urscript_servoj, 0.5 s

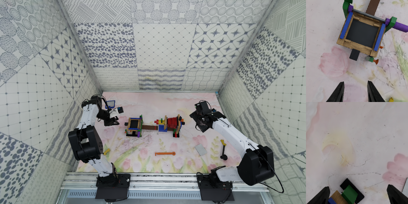R joints 16 83 64 -47 13 69, 336 -241 151, 45 -9 -89, -75 -58 -32, 86. L joints 17 99 83 -72 29 88, 333 317 151, 14 -48 -86, -95 -31 2, 37. Camera -95 65 906, 62 1 -78, 1 -100 0
servoj([0.2803, 1.4402, 1.1217, -0.8173, 0.2192, 1.2107]) # right
rq_move(3) # right
servoj([0.2914, 1.7250, 1.4418, -1.2574, 0.5112, 1.5288]) # left
rq_move(148) # left

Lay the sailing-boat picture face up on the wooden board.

servoj([-0.0466, 1.4419, 0.9245, -1.1080, -0.1822, 1.0269]) # right
rq_move(147) # left
